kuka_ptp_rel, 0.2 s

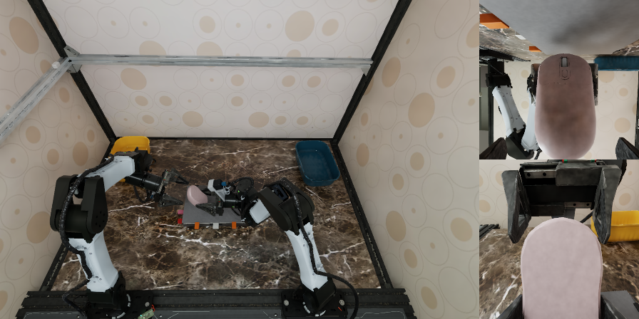R joints 34 129 54 73 -52 -1, 328 75 106, 7 100 -1, 100 -7 -2, 60. L joints -3 112 79 -64 65 -83, 330 133 148, -10 -91 -41, 99 -11 -1, 85. Camera -129 -50 875, 65 -2 -76, -1 -100 2

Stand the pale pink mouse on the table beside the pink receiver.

R: PTP_REL {A1 0.00, A2 -0.07, A3 -0.04, A4 -0.56, A5 0.48, A6 0.07}
R: GRIP(48.8)
L: PTP_REL {A1 -1.61, A2 -0.62, A3 -1.97, A4 5.13, A5 0.01, A6 -4.13}
L: GRIP(85.7)
